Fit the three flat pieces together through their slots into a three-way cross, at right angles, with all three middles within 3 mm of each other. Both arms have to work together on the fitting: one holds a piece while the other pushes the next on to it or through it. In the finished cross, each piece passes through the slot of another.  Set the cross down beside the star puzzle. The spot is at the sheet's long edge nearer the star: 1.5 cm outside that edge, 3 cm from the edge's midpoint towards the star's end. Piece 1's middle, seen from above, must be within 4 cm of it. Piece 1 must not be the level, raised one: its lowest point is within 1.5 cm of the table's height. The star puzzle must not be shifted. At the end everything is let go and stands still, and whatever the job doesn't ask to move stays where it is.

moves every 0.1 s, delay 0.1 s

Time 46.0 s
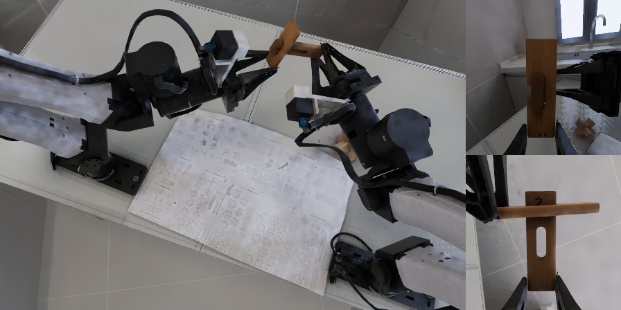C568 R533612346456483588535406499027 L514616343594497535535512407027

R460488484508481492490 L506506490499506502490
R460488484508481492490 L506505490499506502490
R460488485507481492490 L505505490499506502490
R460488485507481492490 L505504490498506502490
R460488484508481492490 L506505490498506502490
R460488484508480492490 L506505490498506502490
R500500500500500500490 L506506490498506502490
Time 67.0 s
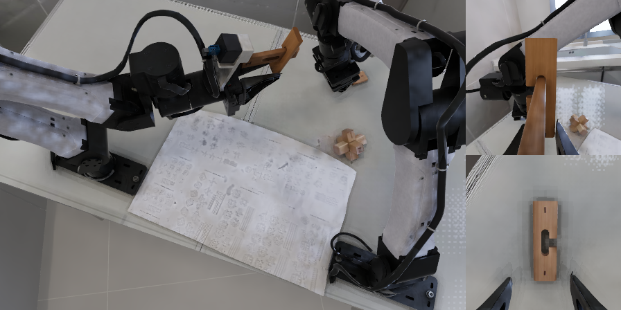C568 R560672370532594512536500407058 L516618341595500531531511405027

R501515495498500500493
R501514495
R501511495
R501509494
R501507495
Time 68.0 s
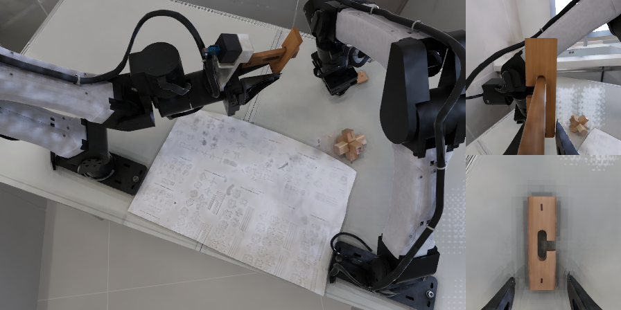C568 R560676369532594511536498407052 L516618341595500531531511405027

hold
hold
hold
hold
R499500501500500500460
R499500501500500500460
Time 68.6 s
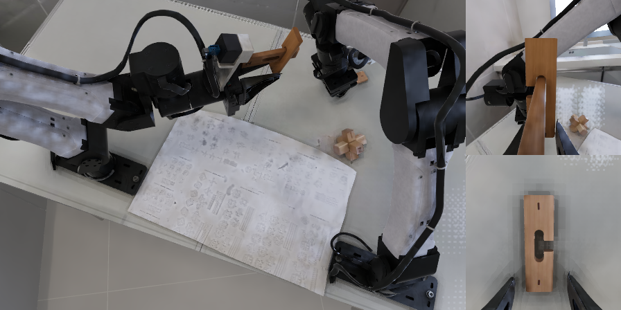C568 R560676369532594511536498407030 L516618341595500531531511405027

R499500501500500500470
R500500501500500500473
R500500501500500500473
R500500501500500500473
R500488502
R500476502
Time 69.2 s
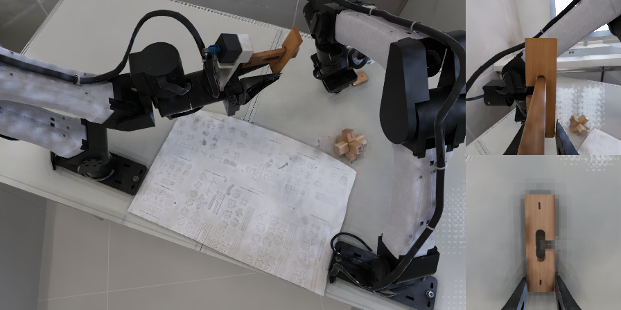C568 R560676369532594510536498407027 L516618341595500531531511405027

R499458504
R498444507504499502490
R499432502505495503490
R500423496506492505490
R501417486507485507490
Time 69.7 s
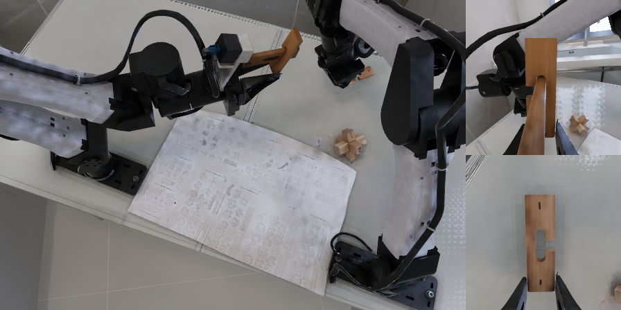C568 R561659364532595506540492409027 L516618341595500531531511405027

R502416478507479509490
R504423466505475509490
R505435456501472507490
R507447451500471506490
R506453450500471506490
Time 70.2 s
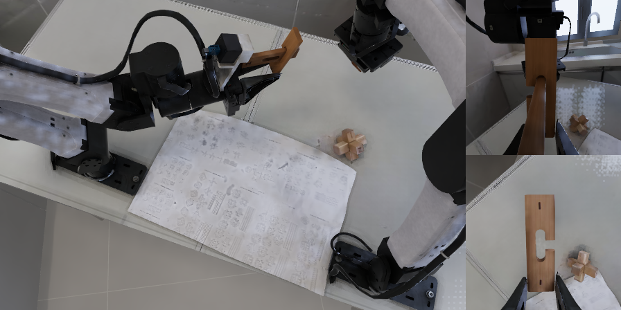C568 R561634353521596518563501422027 L516618341595500531531511405027

R503458449501470506490
R500461451503470505490
R497468453504470505490
R494474455504470504490
R495484469502478503490
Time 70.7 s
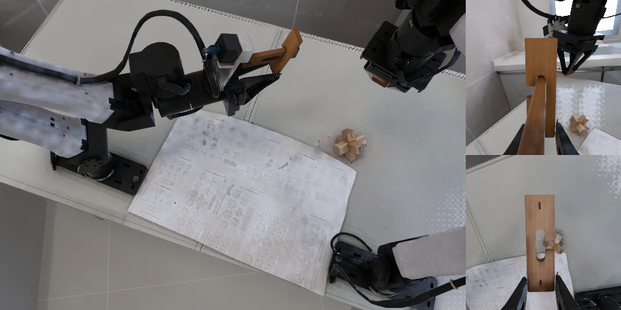C568 R561619332508596526587506451027 L516618341595500531531511405027

R492487472503478502490
R488489470503476502490
R484488466504473503490
R480486466506471503490
R477490470506470503490
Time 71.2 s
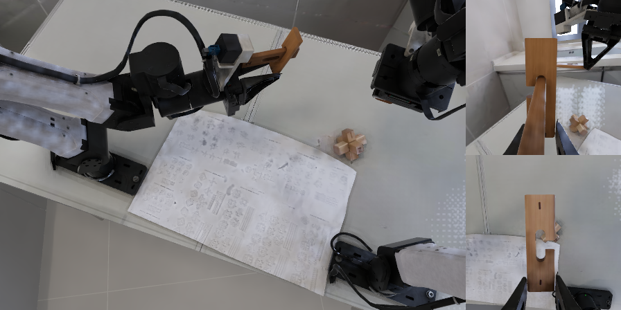C568 R558616323500595531596509474027 L516618341595500531531511405027

R475493473506470502490
R473495476506470502490
R471495479507471503490
R469495481507471503490
R468495482507471503490
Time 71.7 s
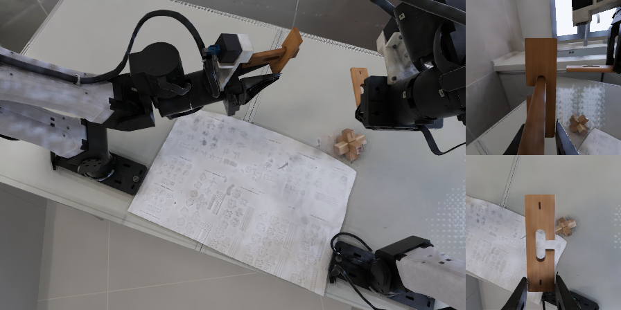C568 R547615315487593535599510510027 L516618341595500531531511405027

R467496482507472504490
R468496480507472504490
R469495478507472504490
R471495478506473504490
R480495483505480503490
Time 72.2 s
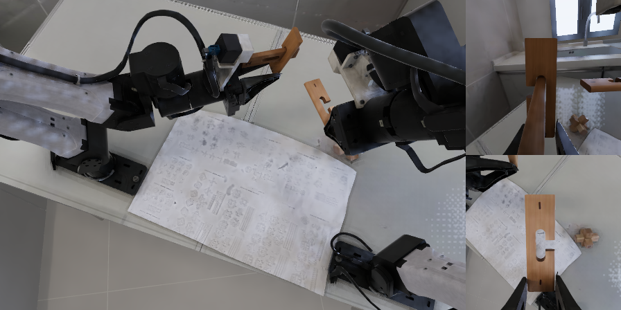C568 R534615310473590535589510544027 L516618341595500531531511405027

R483495493504484503490
R484494500504487503490
R484494503503487503490
R486493502502489503490
R489491503502491504490
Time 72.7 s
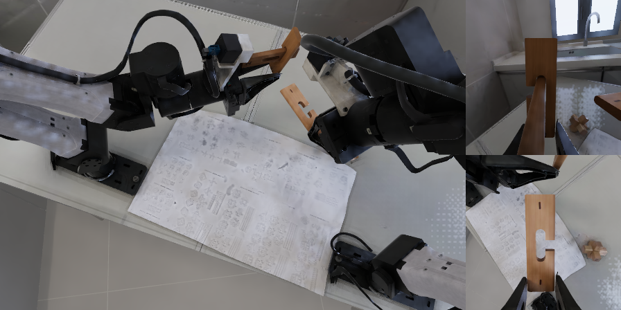C568 R529616310469589532582509556027 L516618341595500531531511405027

R492487505503494505490
R493485507504495505490
R493484508504496505490
R495485509504497505490
R496485508504498505490
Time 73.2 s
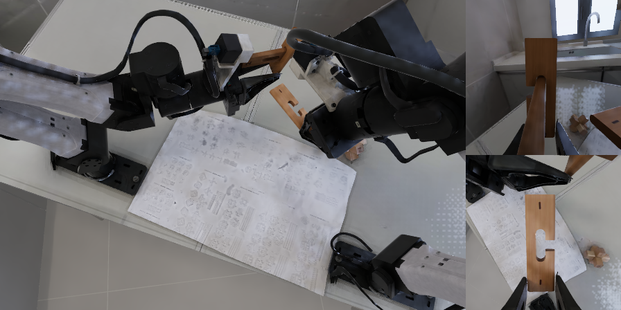C568 R527616312467589531580509560027 L516618341595500531531511405027

R497485505504498505490
R497485503504498505490
R498485503504498505490
R498485503503498505490
R498485503503498505490
R498488501503498504490
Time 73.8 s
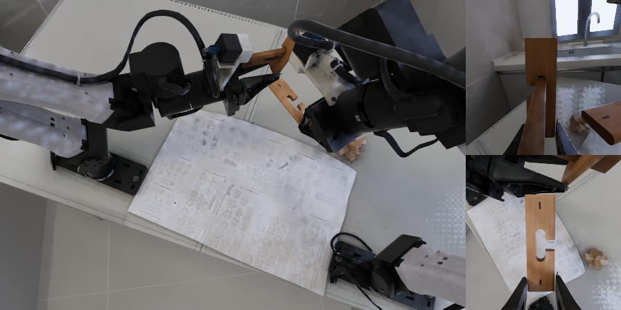C568 R526614314465588532579510560027 L516618341595500531531511405027

R498494499502499503490
R500496499
R501497499
R501498499
hold
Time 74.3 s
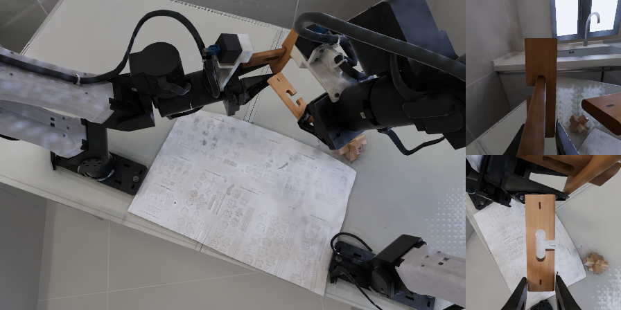C568 R526613313463587533578511561027 L516618341595500531531511405027

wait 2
R500500503499501498490
R498499505499502497490
R497499508499503496490
R498502509498504494490
R500504507498504494490
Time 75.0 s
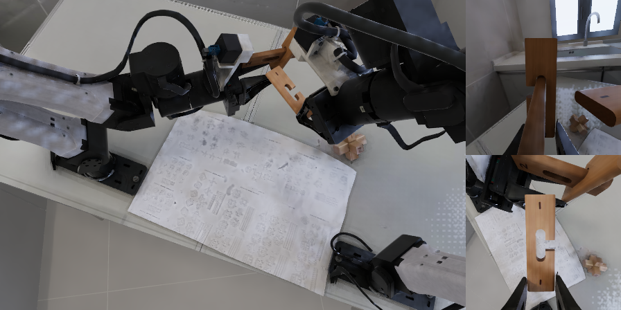C568 R525611316463587534579510561027 L516618341595500531531511405027

R500504506498504494490
R499503506498504494490
R499503505498504495490
R499504505499503495490
R500504505499502496490
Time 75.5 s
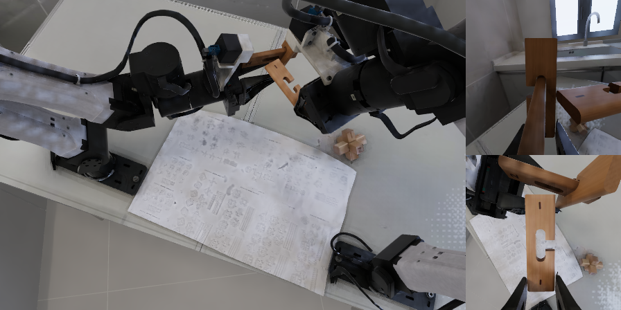C568 R525610318467588534581508558027 L516618341595500531531511405027

R500504504499502496490
R500504502499501497490
R501505501499501497490
R501504501499501497490
R501504501499501497490
R501505501498502497490
R501504501499501497490
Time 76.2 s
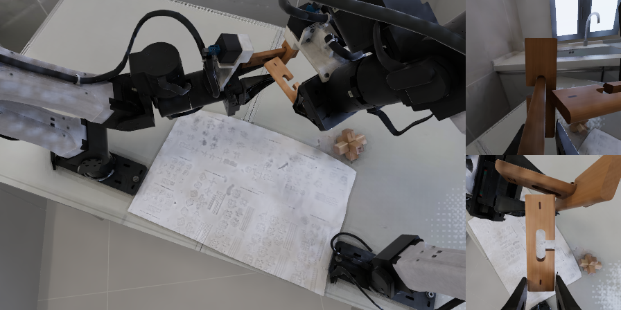C568 R524611319469589534582507557027 L516618341595500531531511405027

R500503501
hold
hold
hold
hold
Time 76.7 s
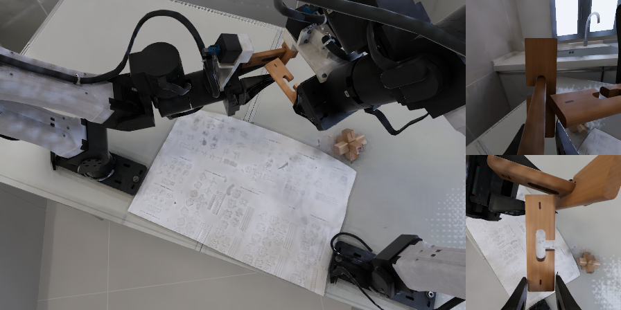C568 R525611319471589534582506557027 L516618341595500531531511405027

R499500500
R499499502
R499499503
R499500504
R499500504
R499500505
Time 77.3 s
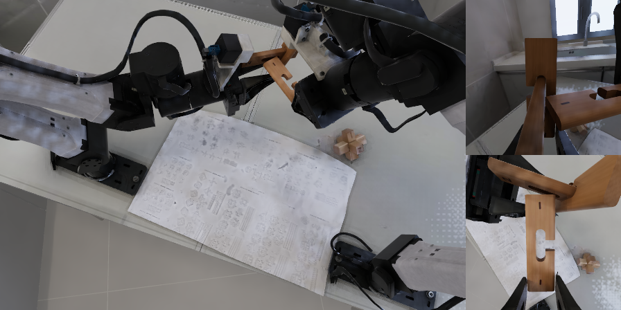C568 R524611320471590533582506557027 L516618341595500531531511405027

R500499505
R500499505
R501499504
R501500503
R501500502
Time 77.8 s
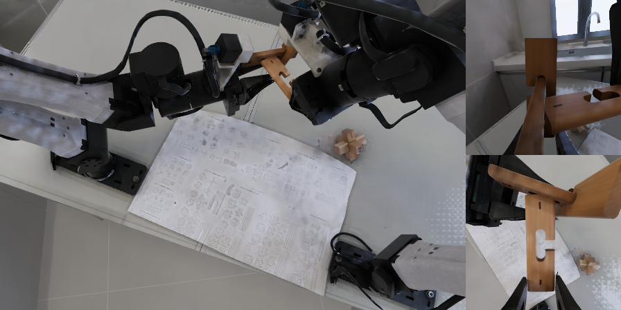C568 R523611321471590533582506557027 L516618341595500531531511405027

R501499502
hold
hold
hold
hold
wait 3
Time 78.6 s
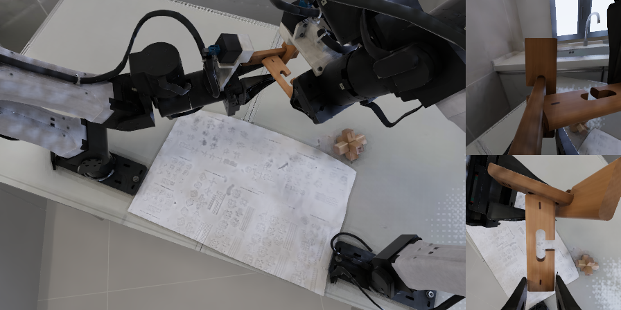C568 R524611321471590534582505557027 L516618341595500531531511405027

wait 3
R499500499499503502490
R499501499498506504490
R497501498497509504490
R496500498497512504490
R494500497497514503490
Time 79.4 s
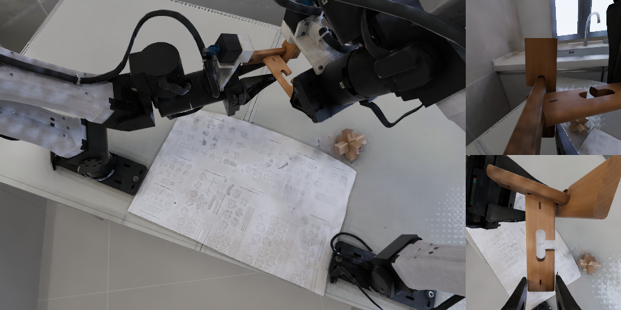C568 R523611321471590533586509551028 L516618341595500531531511405027

R493500498498516503490
R492500498498517501490
R493499500498518501490
R493499502499517500490
R494499503499516500490
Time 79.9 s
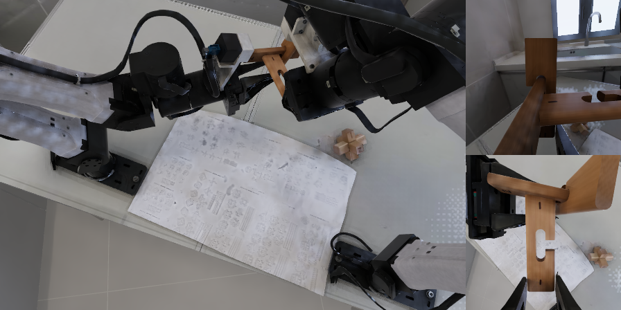C568 R520611320473590534592513537028 L515618342595500532532511406027

R496500506500513499490 L500500498
R497500509501510499490 L501500497
R499500508502507499490 L501500496
R500501507502506498490 L501500495501503500490
R501501506502505498490 L502500494501504500490
